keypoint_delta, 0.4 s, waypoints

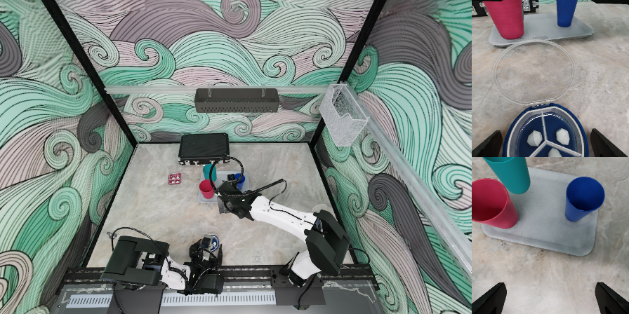R -5 763 396, -12 81 57, 98 -1 22, 92. L -103 886 246, 21 41 89, 97 0 -23, 91. Camera 898, 1 77 64, 100 -1 0

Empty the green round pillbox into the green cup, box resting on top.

R654510443521497531535497485 L496500501503507498494506499
